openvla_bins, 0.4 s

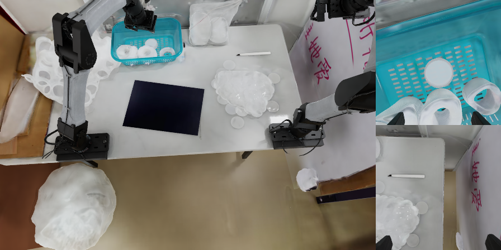R 430 -336 722, -3 -11 99, 100 -9 2, 95. L -174 -388 962, 7 12 99, 98 17 -9, 69. Camera 872, -1 -37 -93

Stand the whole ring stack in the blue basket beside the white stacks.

128 128 128 128 128 128 255 128 128 128 128 128 128 184
